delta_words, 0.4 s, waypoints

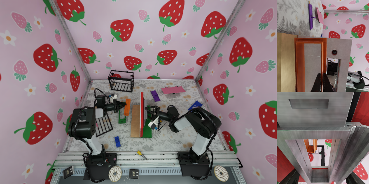R 59 720 397, -96 0 29, 0 -100 0, 72. L -104 746 471, 92 20 33, 18 -98 6, 2. Camera 878, 0 78 62, 100 0 0

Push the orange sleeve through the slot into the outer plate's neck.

R close 41 L right 51 up 35 near 62 tipaway 4 ccw 1 tipright 10 close 2
